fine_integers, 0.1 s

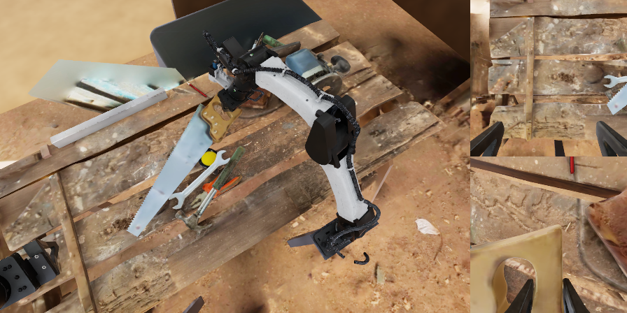R 513 -186 117, 26 23 -94, 27 -95 -16, 30. L 281 351 319, 50 -1 -86, -1 -100 0, 94. Camera 103 23 784, 33 -19 -92, -50 -87 0
51254,-18559,11701,-28886,-3712,-4292,2972,28106,35115,31925,30296,-221,8188,9400

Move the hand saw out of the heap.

43188,-16891,19799,-28404,-3415,-5204,0,28104,35113,31928,30295,-221,8189,9400
